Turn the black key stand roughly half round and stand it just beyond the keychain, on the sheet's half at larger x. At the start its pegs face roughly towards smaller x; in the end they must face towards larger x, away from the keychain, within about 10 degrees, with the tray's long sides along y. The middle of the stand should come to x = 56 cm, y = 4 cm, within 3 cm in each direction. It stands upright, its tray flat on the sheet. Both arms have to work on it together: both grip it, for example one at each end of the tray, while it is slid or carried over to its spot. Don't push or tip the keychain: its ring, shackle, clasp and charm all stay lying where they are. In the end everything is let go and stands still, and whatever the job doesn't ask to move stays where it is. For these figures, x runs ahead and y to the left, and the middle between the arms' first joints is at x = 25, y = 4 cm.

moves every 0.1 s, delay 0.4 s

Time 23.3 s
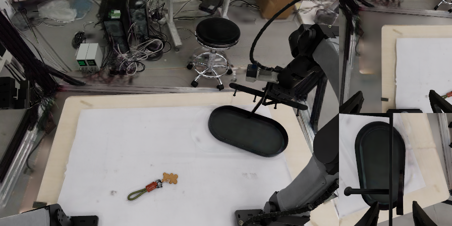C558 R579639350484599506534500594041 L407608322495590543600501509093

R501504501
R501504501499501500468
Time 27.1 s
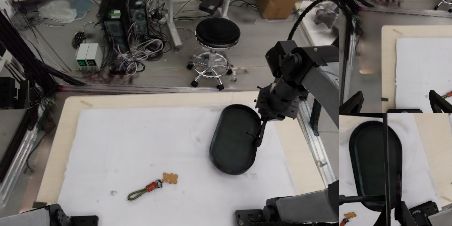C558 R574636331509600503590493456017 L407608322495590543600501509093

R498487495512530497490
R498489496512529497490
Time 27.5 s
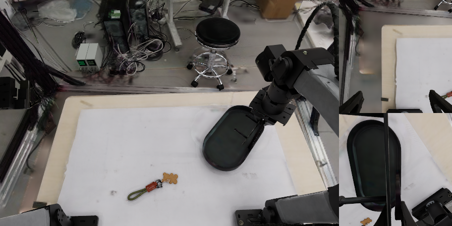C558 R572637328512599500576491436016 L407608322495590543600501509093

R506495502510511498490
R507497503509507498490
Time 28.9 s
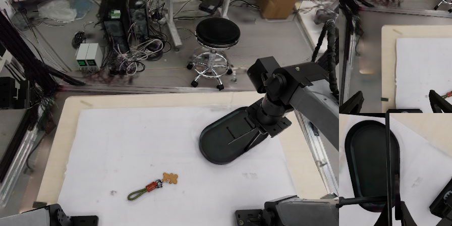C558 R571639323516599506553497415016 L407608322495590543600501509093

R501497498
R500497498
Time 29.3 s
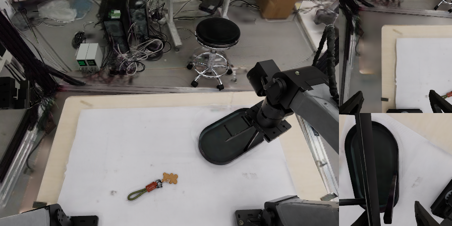C558 R571641322516599506551497414055 L407608322495590543600501509093

R500497498
R500498498
R500498499
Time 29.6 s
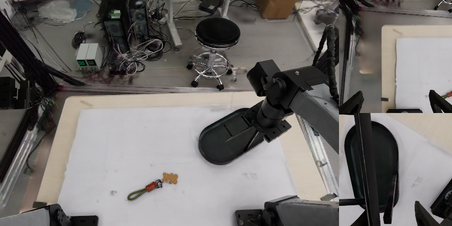C558 R571641322516599506551497414055 L407608322495590543600501509093

hold
hold
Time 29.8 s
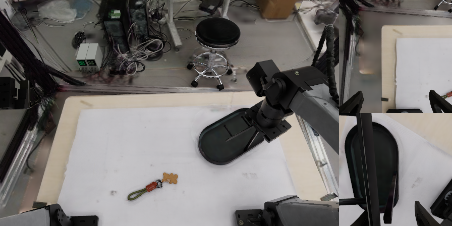C558 R571640322517598506552497415055 L407608322495590543600501509093

hold
R498490504 L510505500497499502460
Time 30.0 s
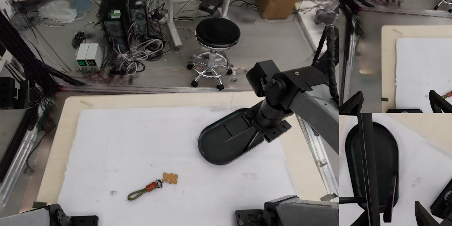C558 R571640322516598506552497415055 L407608322495590543600501509093

R496481509502500500500 L521510500494497503460
R495469512505500501500 L531517498491495504465
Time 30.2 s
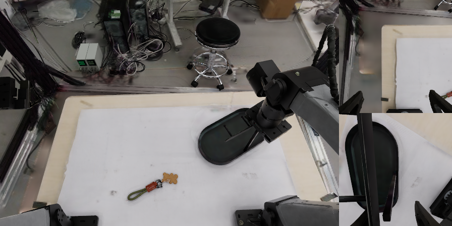C558 R571640322516598507552497415055 L407608322495590543600501509093

R495463515508501501500 L533524494488490503485
R498468512506502501500 L523523492488488503492
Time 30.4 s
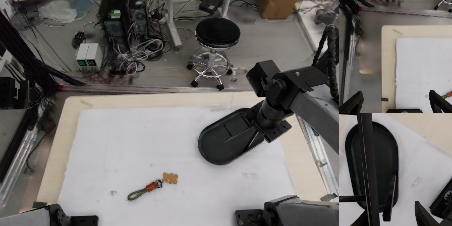C558 R571640322516598506552497415055 L407608322494590543600502510084

R501471515506499500500 L522524492489486503500
R504474521506497499500 L524524491489484502500
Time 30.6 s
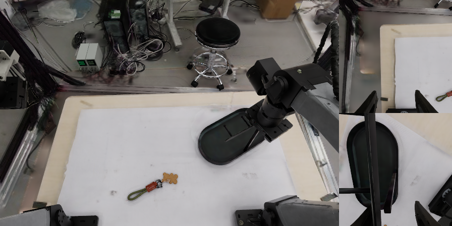C558 R570635323515598508554499416055 L414609323494591541600504506047

R505474527507495499500 L528526490488484502500
R504481523506496499500 L519520492491486501500
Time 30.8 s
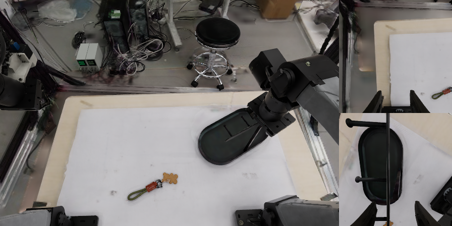C558 R569629324514598513554503416055 L421613322493593535600505507040

R508488529503494497500 L519519493491486501500
R511493535500491496500 L523519494491486501500
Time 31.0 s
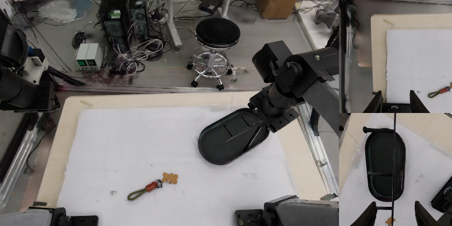C558 R569626325513598515555505417055 L424615322491594532599506511040

R514494545499488495500 L531521495490486501500
R511496537501491496500 L523516496492489501500
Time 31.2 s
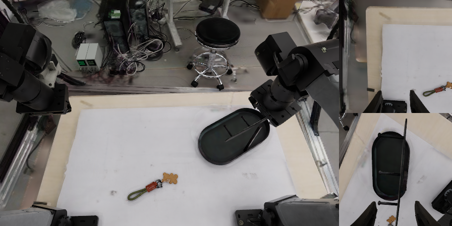C558 R568621329512597519559508419055 L432619321490596525599507514040

R512498536500489496500 L522512497493488500500
R514499538500489496500 L526510498494488499500
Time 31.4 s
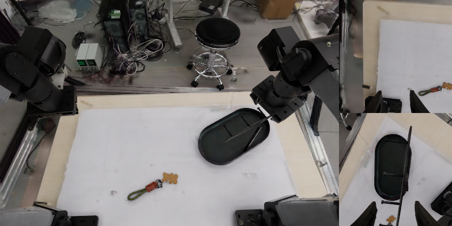C558 R569620331513598518562506422055 L435621320489597521598507520040

R518500547500488496500 L534512499493488498500
R515503537500491496500 L527511498493490499500
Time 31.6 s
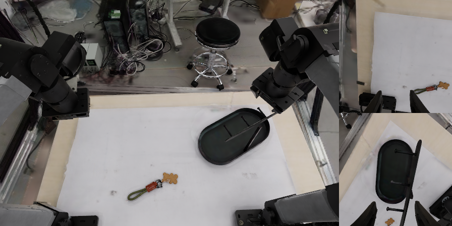C558 R571620337514598516566503425055 L442626320488598515597508522040

R516508534498490497500 L527511498493490498500
R518510534497489497500 L530510499494490497500
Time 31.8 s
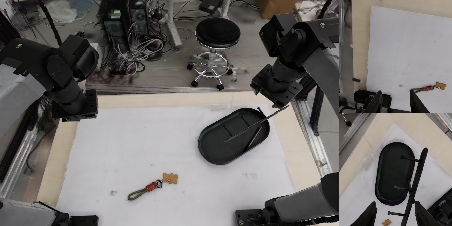C558 R571620340514598516570502428055 L444627320488598513596509526040

R522514541496489497500 L537512499493490497500
R518513533497492497500 L529510497493492498500
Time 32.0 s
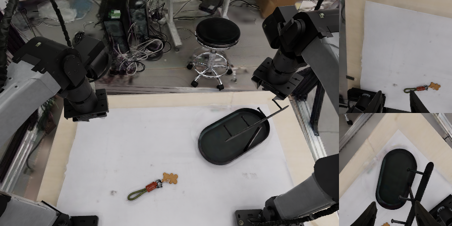C558 R574621347515598515575499433055 L452630321488599509595509529040

R516517527496491498485 L529511498493492498500
R517519524495490499485 L530511498493491498500
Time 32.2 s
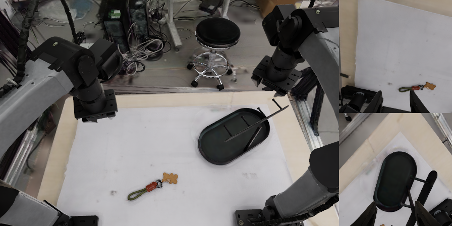C558 R575622350515598514578497438055 L456631322490599507594507533040

R521523527494490499491 L537513498492491498500
R518520524496493499500 L528512496493493499500
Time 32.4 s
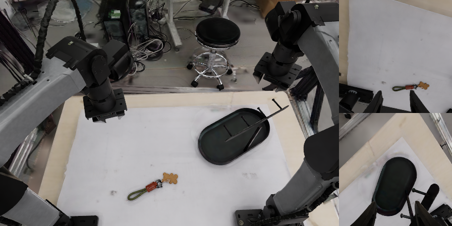C558 R578625355516598510581493442055 L463633323491600504594507535040

R515522519495493499500 L528513494492493499500
R513521516495492500500 L529513494493493499500
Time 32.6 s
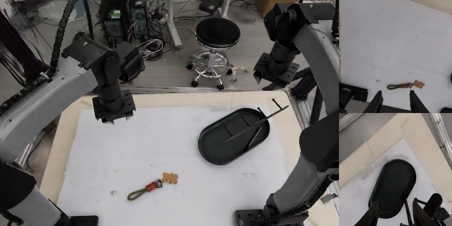C558 R579627357515598508584491447041 L467635324493600502592506538040

R514524518494491500500 L537515497492493498500
R514520515496494500500 L527513494493494499500
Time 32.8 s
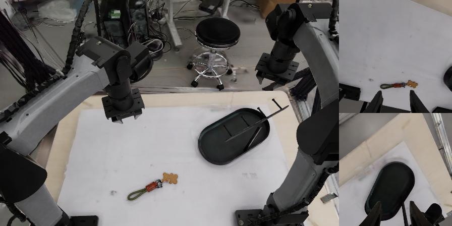C558 R582631360516599504586488451040 L474637324494600499592506539040

R513521512495494501500 L527515493493494499500
R511519510496493501500 L528515493493494499500
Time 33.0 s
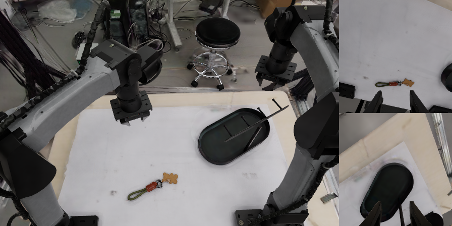C558 R582633361515599502588487455040 L477639324495600497591505541040

R512522509494492501500 L536517495493494498500
R511519509496494500500 L528516494493495499500
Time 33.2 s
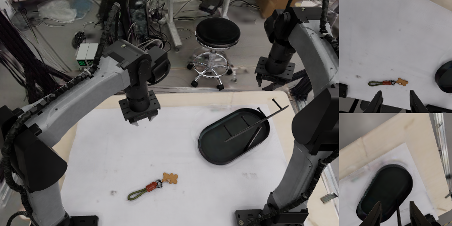C558 R584638362515599498591485461040 L485642325498600494590505543040

R510521508495492501500 L527517492492495499500
R511522507494491501500 L528517492492495499500
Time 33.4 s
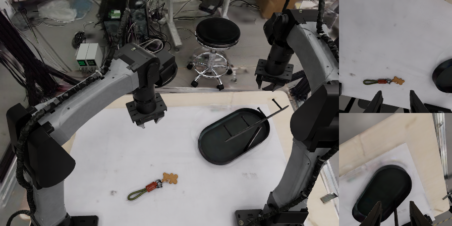C558 R584639362514599496592485465040 L488643325499600493589504545040

R511523506494491501500 L529516493493495499500
R511527505492488501500 L530520490492496500500
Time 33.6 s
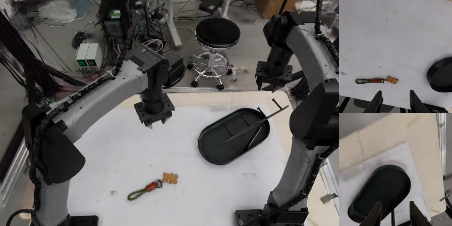C558 R585642362514599493594484468040 L493645325500600491589504545040

R511528503492485502500 L530521488492496500500
R511529501491482503500 L529521488492495499500
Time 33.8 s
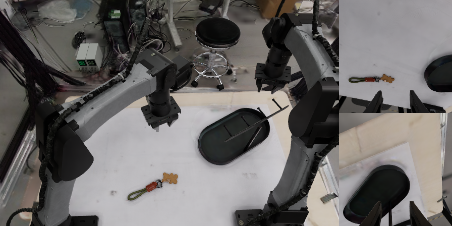C558 R585643362514599491595484473040 L498648324502599489588503547040

R511531499490481503500 L527521488492495500500
R511531501491480503500 L524519488493496500500
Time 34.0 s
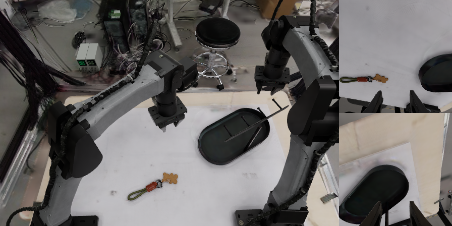C558 R586647362514598488597484481040 L505651324504599486588503548040

R510530501492479503500 L522518489493496500500
R510528502493478504500 L518517488493497500500
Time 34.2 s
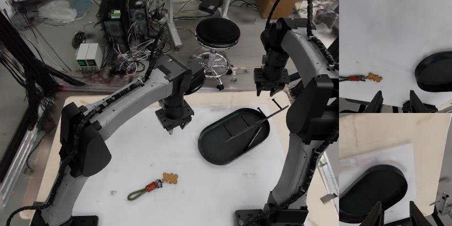C558 R586649362514598484598484491040 L510654324506599485587502549040

R511526502493479504500 L517517489493497500500
R511522504495485503500 L511513490495497501500
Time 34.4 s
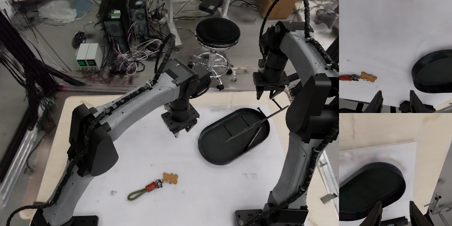C558 R587653360514597481599486502040 L515657323508598483587502550040

R511522503495485502500 L510513490495497501500
R510522502495484502500 L508512490495498502500
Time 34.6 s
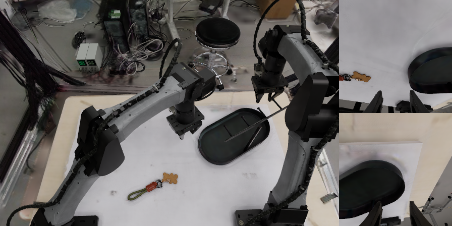C558 R587656359514597478598488514040 L518659322509598481586502550040

R510520502496487502500 L506511491495498502500
R510519502496488502500 L506512492495498502500
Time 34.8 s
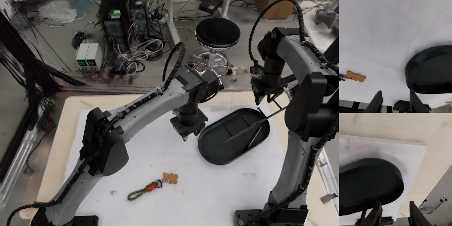C558 R587657359514596477597491524040 L521661321510597480586501551040

R511518503497489501500 L504511491495498503500
R511519502496489501500 L505510491495498502500
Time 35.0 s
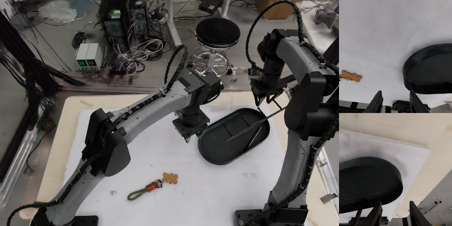C558 R587659359515596476595493532040 L523661321511597480586501551040

R511518502497492500500 L503510491495499503500
R511518502497492500500 L501511490495499503500
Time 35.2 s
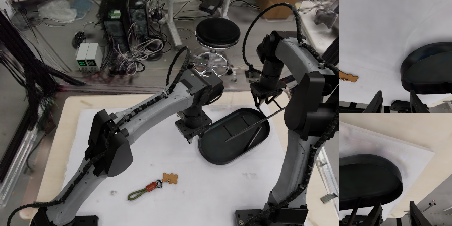C558 R587660358515596476592496538040 L524663320512597479586501551040

R511518502497492501500 L502511491495498503500
R511516502497493501500 L500510490495498503500
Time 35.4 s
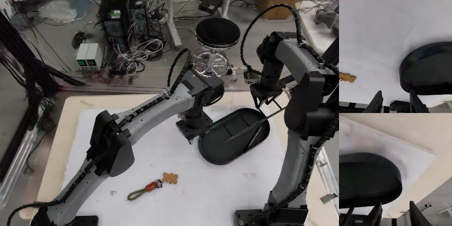C558 R587660358515596475590497543040 L525663320512597479586500552040

R510515503497496500500 L500510491495499503500
R509514503 L499508492496499503500
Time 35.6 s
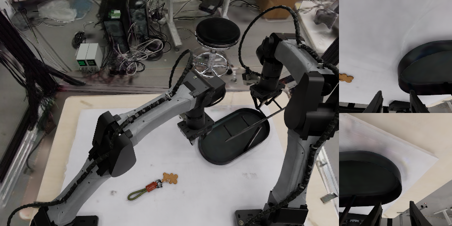C558 R588661358515596475588498547040 L526664320513597478586500552040

R509513503 L497508493496499504500
R509511503 L497507493496499504500
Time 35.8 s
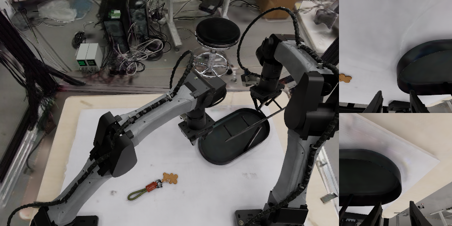C558 R588662358516596475585500553040 L527664320513597478585500552040

R509510503 L496507493496499504500
R508508503 L495506493496499504500
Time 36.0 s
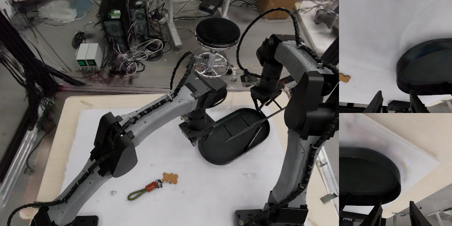C558 R588663358516595474584501554040 L528665319514596478585500552040

R505505504 L495504494497499503500
R502501504 L497502496
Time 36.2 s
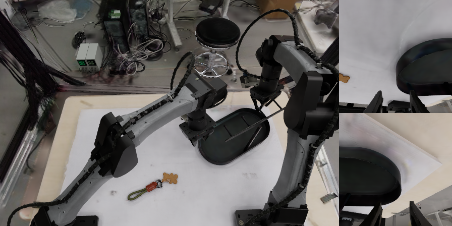C558 R588663357516595474584501555040 L528665320514596478585500552040

R500499503 L498501498
R500499502 L498501498
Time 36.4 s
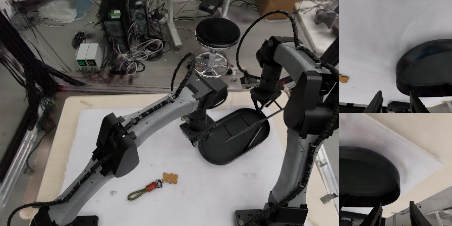C558 R590665357516595472584502554040 L528666319512596476585502553040

L498501499
hold
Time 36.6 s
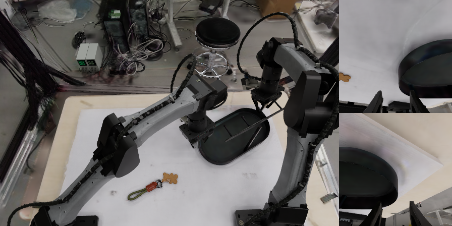C558 R590666358516595472584501554040 L527666318511596475585504553040

hold
L501498501
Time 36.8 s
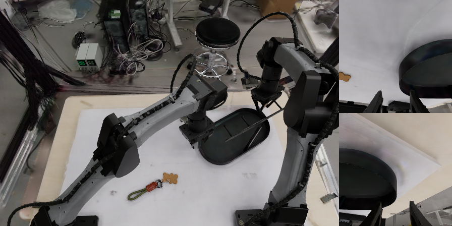C558 R590666358517595473584501554040 L527666318511596475585504553040

L501498501
L501498501
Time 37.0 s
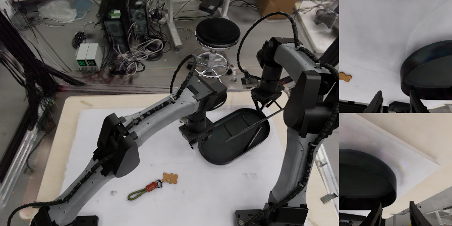C558 R590666358517595473584501554040 L527667318510596474585505553040

L501498501
L501498501
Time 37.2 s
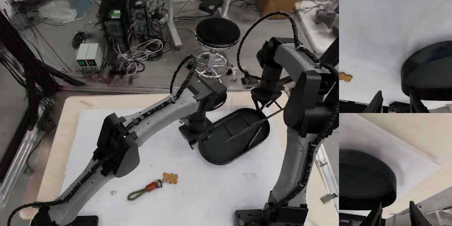C558 R590666358517595473584501554040 L527667317510596474585506553040

R504503497 L506501498501501498500
R508506494500501499500 L510504494501501497500
R509514490 L513511492501501497500
R508519486 L516513492501501497500
R506517488 L516509496502500496500
R504512493503499499500 L515509499502499496500
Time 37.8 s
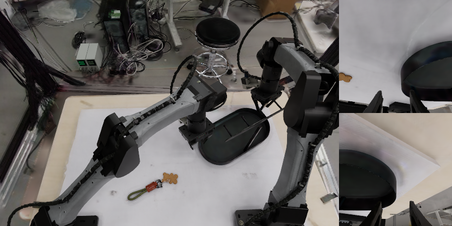C558 R591667358516595473585500553040 L527669317510596473585506553040

R503503498505498499500 L510510499501499497500
R503499500506498499500 L508509500
